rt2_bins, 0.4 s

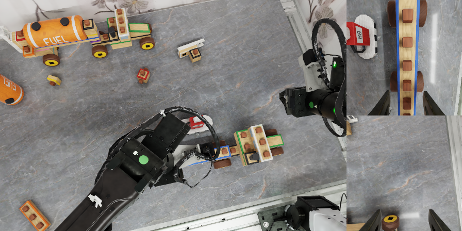R 310 -353 155, 50 -3 -87, -6 -100 0, 65. L 214 -6 118, 0 -29 -96, -100 2 0, 46. Camera 162 7 759, 26 -6 -96, -22 -98 0

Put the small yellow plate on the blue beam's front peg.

0 128 128 128 128 128 128 76 129 130 133 128 128 129 125
